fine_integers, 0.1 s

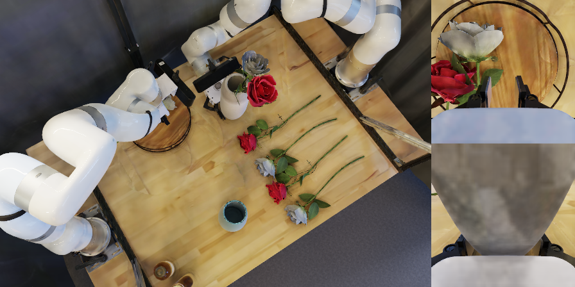R 106 -84 23, -96 -2 -27, -2 100 0, 76. L 217 152 94, 4 -4 -100, -99 -14 -3, 32. Camera -252 230 1258, 23 -15 -96, -55 -84 0
10584,-8398,2326,173,-18469,149,7628,21684,15193,9433,23616,-20583,840,3209

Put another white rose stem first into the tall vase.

10588,-8398,2333,170,-18462,160,6624,23454,18288,9406,24513,-20448,-554,3284
